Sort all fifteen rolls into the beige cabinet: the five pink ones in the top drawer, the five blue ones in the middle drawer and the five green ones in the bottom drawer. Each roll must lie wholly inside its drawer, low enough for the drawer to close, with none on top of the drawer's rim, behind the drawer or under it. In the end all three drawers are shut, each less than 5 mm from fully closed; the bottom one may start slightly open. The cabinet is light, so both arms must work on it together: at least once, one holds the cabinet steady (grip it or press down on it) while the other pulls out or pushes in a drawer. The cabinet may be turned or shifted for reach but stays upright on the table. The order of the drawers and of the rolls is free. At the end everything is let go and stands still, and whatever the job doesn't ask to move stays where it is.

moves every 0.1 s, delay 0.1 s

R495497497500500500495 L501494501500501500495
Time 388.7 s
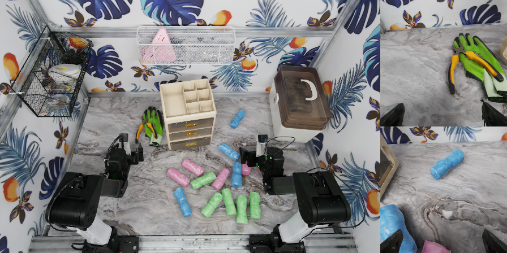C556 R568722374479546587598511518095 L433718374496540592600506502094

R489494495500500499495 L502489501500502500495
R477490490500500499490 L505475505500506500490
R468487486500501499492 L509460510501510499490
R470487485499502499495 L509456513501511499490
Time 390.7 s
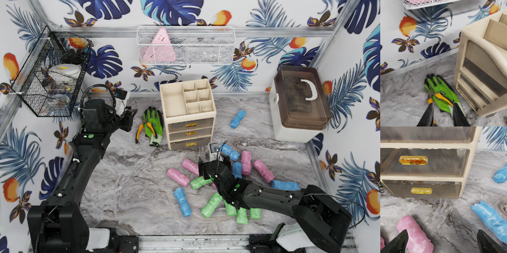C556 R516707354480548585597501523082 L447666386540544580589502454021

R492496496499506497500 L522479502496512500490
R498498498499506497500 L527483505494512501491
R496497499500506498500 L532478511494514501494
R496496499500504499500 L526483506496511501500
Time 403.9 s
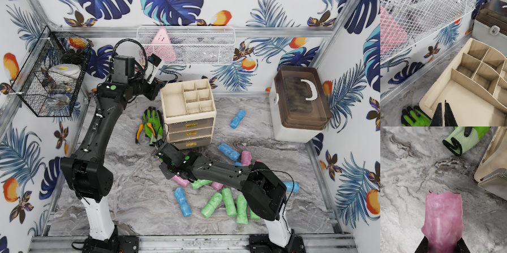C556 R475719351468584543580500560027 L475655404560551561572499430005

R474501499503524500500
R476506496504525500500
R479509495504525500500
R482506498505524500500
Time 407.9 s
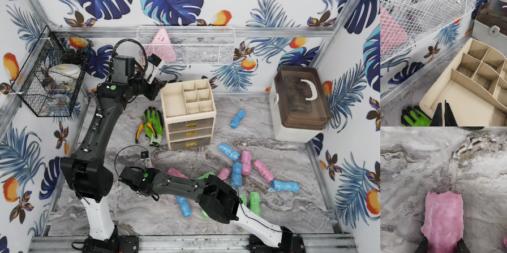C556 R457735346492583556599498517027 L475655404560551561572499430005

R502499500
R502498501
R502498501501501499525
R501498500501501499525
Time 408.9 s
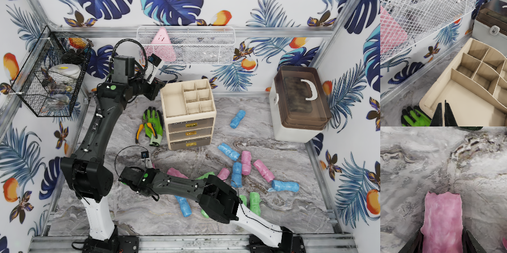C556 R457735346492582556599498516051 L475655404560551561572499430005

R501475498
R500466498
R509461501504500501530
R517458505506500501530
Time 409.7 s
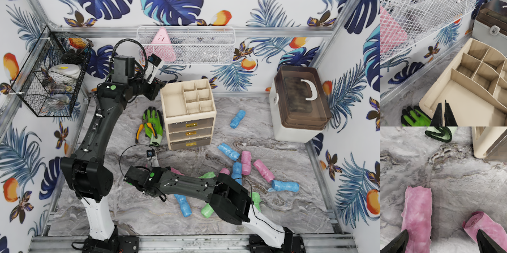C556 R470721346496579562598492517081 L475655404560551561572499430005

R527439530521499509500
R530443529523498508500
R545443528525498506500
R545430534526499508500
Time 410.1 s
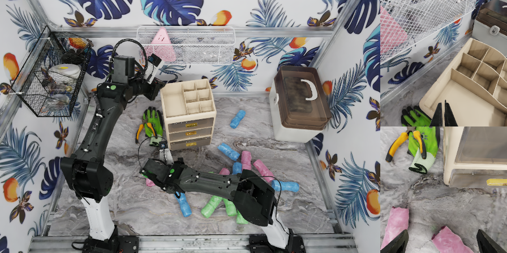C556 R483711352493567574598492517081 L475655404560551561572499430005

R527436530522499510500
R527436528522499510500
R528444524520498507500
R536446523519498505500
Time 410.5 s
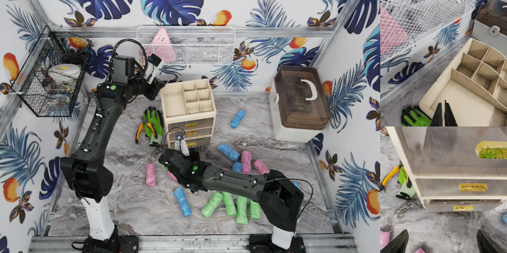C556 R493698360489553584599494516081 L475655404560551561572499430005

R530448523517499506500
R520453519515499507500
R507465510511497506500
R502475505507497504500
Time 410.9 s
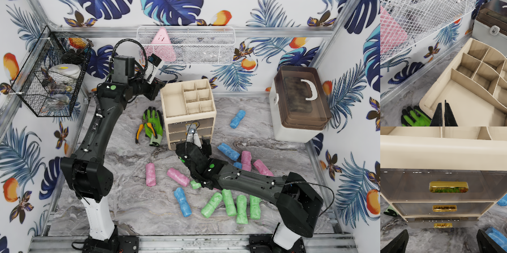C556 R502690367489543590599495514081 L475655404560551561572499430005

R500479502505497504500
R500480501504497504500
R500480501504498505500
R500481500504498505500
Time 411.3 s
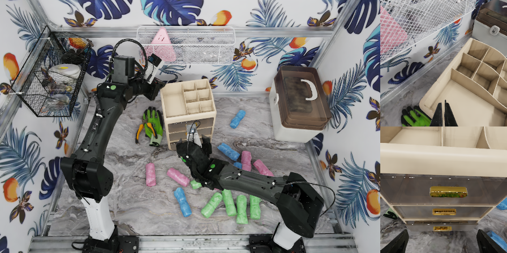C556 R502689367489542590599494515081 L475655404560551561572499430005

R500481501504498505500
R500481501504498505500
R500481500504498505500
R501481500504498505500
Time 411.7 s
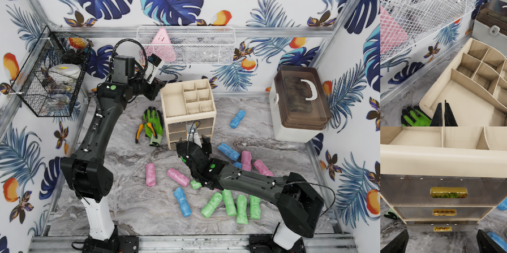C556 R501689367489541590599494515081 L475655404560551561572499430005

R501482500504498505500
R501482500504498504500
R501482500503498504500
R501482500503498504500
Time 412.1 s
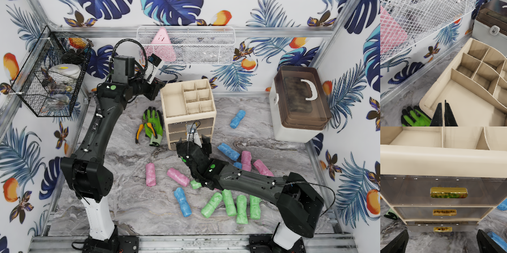C556 R501689367489541590599494515081 L475655404560551561572499430005

R501481500503498505500
R501481500503498505500
R501481500503498504500
R501482500503498504500
R501481500503498505500
R501482500503498505500
R501482500503498504500
R501482500503498504500
R501482500503498505500
R501482500503498505500
R501482500503498504500
R500481505503498505500 L501505502
R500482510503498505500 L501510505500501500500
R499482518503498505500 L501518506
R496481524504498505500 L502525507500502500500
R492482527504497505500 L502529505
R490484526503496504500 L502524504
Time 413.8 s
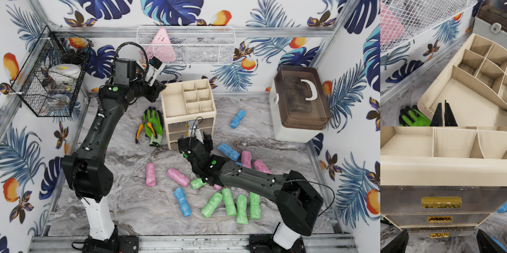C556 R503688373490541591599495513081 L475662405561553559571497430005

R490485523503496504500 L502520503
R491483521503496504500 L501520501
R492484518503496504500 L499525497
R492484516503496504500 L498529496496499502500
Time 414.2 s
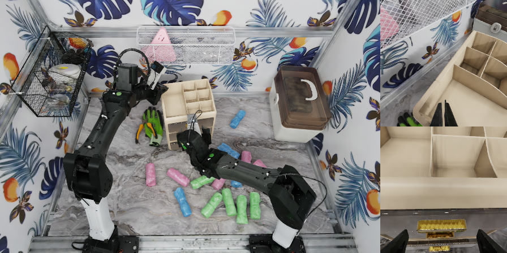C556 R502689378490541591599495513081 L476664407563547561569501428005

R493485511503496504500 L497529496494499503500
R494485508503497504500 L496529496492499503500
R494485506503497504500 L495530495491498503500
R495484506504497504500 L496530495491498503500
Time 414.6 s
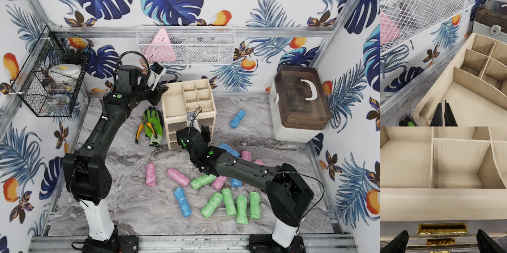C556 R501689380489541590599495514081 L477664407564545562569502428005

R495484506504497504495 L496529494491498503500
R495484506504497504495 L496530494491498504500
R495484506503497504490 L495530494490498504500
R495485506503497504490 L495530494490498504500
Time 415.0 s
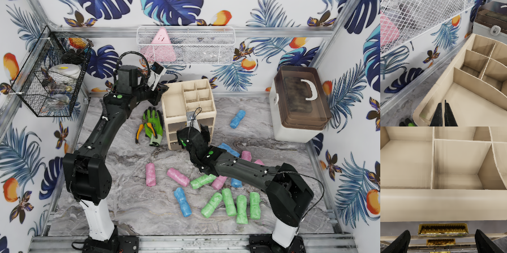C556 R501689380489541590599495515075 L477664407564544563569503427005

R496485505503498504490 L494530494490498504500
R497486505503499504490 L495529494490498504500
R498486505503499503490 L495530494490498504500
R498487505503499503490 L495530494490498504500
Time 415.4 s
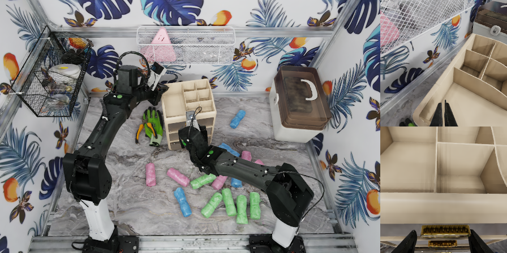C556 R500688380487541590599496516060 L477664407564544563569503427005

R498487505503499503490 L495529494490498504500
R498488504503499503490 L495529494490498504500
R497488504503499503490 L495529494490498504500
R496488503503498504490 L495529494490498503500
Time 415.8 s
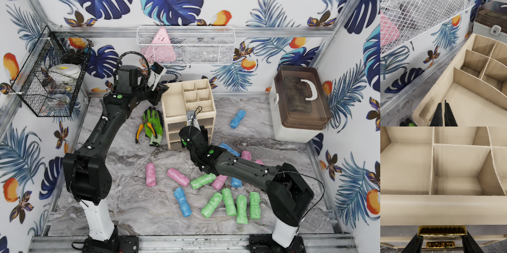C556 R501688381488541590599495515047 L477664407564544563569503427005

R496488503503498504495 L495529494490498503500
R496488503503498504495 L495529494490498503500
R497488497503498504495 L496529493490498503500
R498488491503498504505 L496529493490498503500
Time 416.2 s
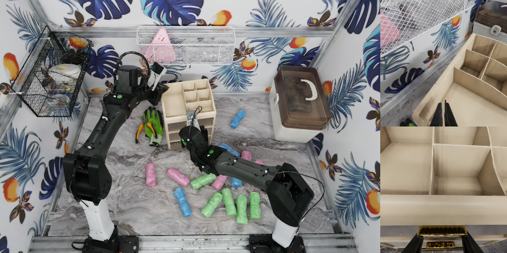C556 R501688381488541590599495515047 L477664407564544563569503427005

R500488476503498504500 L496529493490498503500
R505488463503499503500 L496529493489498503500
R505488465502499503500 L495529493489498503500
R505488462501499503500 L495529493489498503500
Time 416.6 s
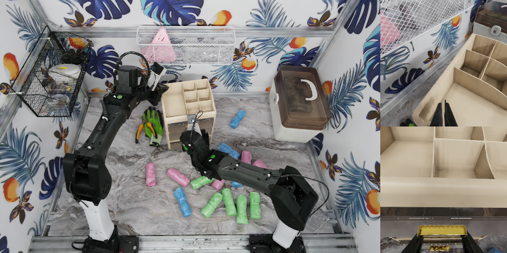C556 R502688374488540591599495515047 L477664407564544563569503427005

R505488459501499503500 L495529493489498503500
R504488465501499503500 L496529493489498503500
R504487463502499503500 L496529493489498503500
R504487462502499503500 L496529493489498503500
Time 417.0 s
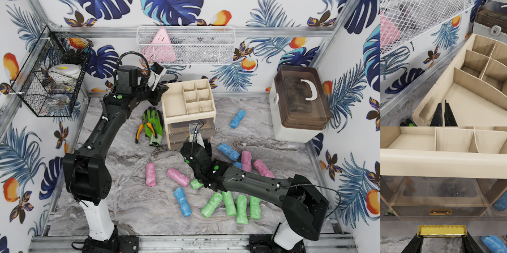C556 R504688365488540591599495515047 L477664407564544563569503427005

R506487456502499503500 L496529493489498503500
R506487455502499503500 L495529493489498503500
R505486462502499503500 L495528494490498503500
R504486469502499504500 L496527494490498503500
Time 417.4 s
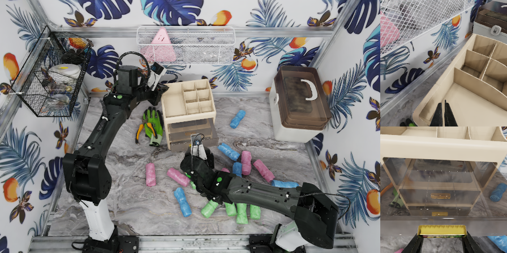C556 R505688353488540591599495515047 L477664407564544563569504427005

R503486480502499504500 L496527494490499503500
R502485487502499504500 L496528494490498503500
R501485492502499504500 L496527494490498503500
R501485493502499504500 L496527494490499503500
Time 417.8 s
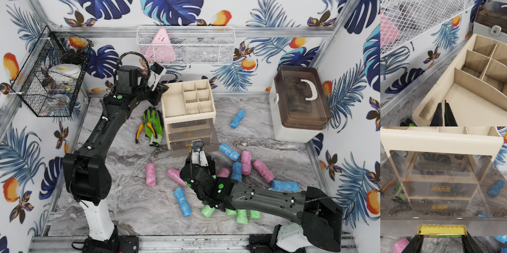C556 R506688350488540591599494515046 L477664407564544563569504427005

R501485493502499504536 L495527494490498503500
R501485493502499504536 L496527494490498503500
R502486494502499503520 L497528494490499503500
R503489496502500503500 L496528494490498503500
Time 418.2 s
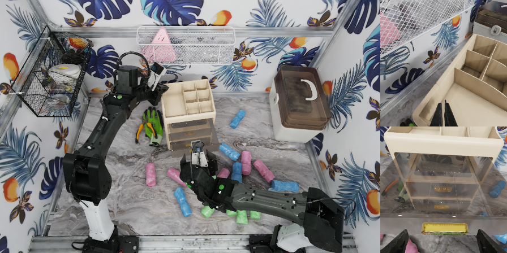C556 R505686348487539591599496516081 L477664407564544563569504427005

R503492497 L496527494490498503500
R503496498 L496527494490498503500
R504494493 L496527494490498503500
R504492488 L496528494490498503500
R498495481499501500495 L496528494490498503500
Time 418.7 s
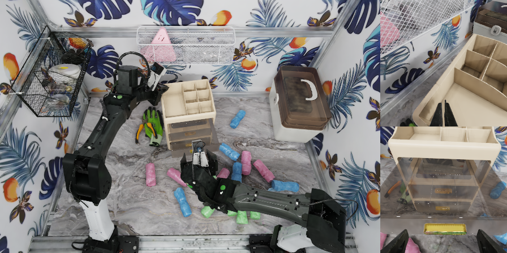C556 R505684347485538591598497517081 L477664407564544563569504427005

R493500478497502499495 L495527494490498503500
R483507478493503498490 L495528494490498503500
R475513480490504498490 L495527494490498503500
R474521481488505496490 L496527494490498503500
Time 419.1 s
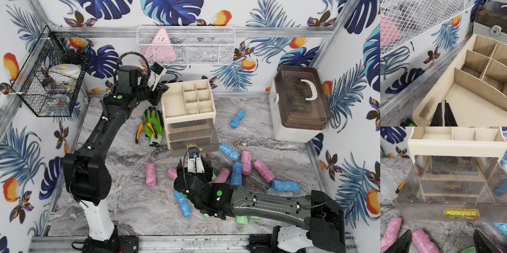C556 R499683341483541590598500519071 L477664407564544563569504427005

R475526486486505495495 L496528494490498503500
R475527491484505494500 L496528494490498503500
R472528495482504494500 L495527494490498503500
R471531499482503494500 L495528494490498503500
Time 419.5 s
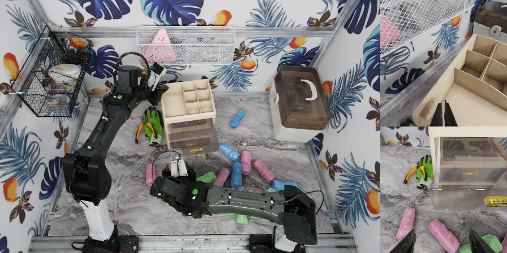C556 R485689338487553584599500515064 L477664407564544563569504427005

R472534501483502494500 L495527494490498503500
R474535504483502494500 L496527494490498503500
R485528501487501494500 L496528494490498503500
R486527504489501495500 L496527494490498503500
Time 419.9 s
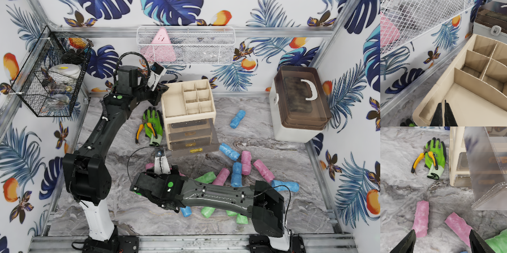C556 R472696339488564576599501515064 L477664407564544563569504427005

R484528506490501495500 L495527494490498503500
R474531509490501495500 L496527494490498503500
R484528506491501495500 L496527494490498503500
R488530504492501494500 L496527494490498503500
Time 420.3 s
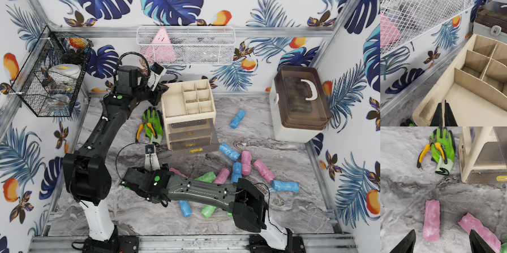C556 R463703342489569571599501515064 L477664407564544563569504427005

R490527503493501494500 L495527494490498503500
R485525505494502496500 L495527494490498503500
R490526504495502495500 L495528494490498503500
R498527502495501494500 L496528494490498503500
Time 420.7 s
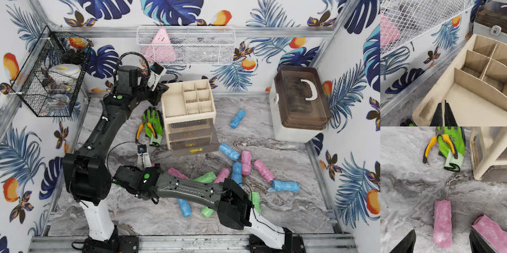C556 R456708343489572568599501514064 L477664407564544563569504427005

R502525502496501494500 L496527494490498503500
R502522502496501495500 L496528494489498503500
R501519503497501496500 L495527494489498503500
R504519502497501496500 L495527494490498503500
